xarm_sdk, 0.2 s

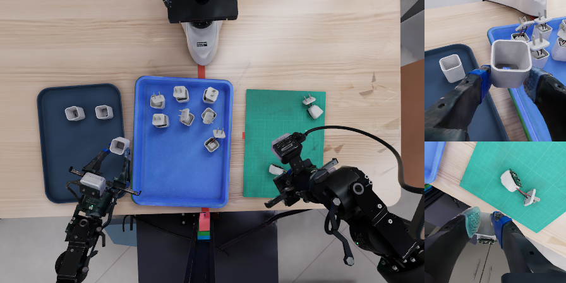R 194 -174 139, -7 18 -98, 44 -87 -20, 15. L 274 194 91, 90 -36 -23, -38 -93 -2, 31. Camera 298 -14 724, -3 -2 -100, -4 -100 2
right.set_servo_cartesian([194.0, -174.1, 139.0, -168.7, -1.1, 26.7])
right.set_gripper_position(135)
left.set_servo_cartesian([274.4, 194.1, 91.1, -174.3, -76.9, -27.6])
left.set_gripper_position(280)

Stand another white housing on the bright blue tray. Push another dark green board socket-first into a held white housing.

right.set_servo_cartesian([195.9, -132.1, 169.9, -170.3, -9.2, 41.4])
right.set_gripper_position(0)
left.set_servo_cartesian([265.2, 155.3, 106.7, -161.5, -78.5, -54.2])
left.set_gripper_position(0)
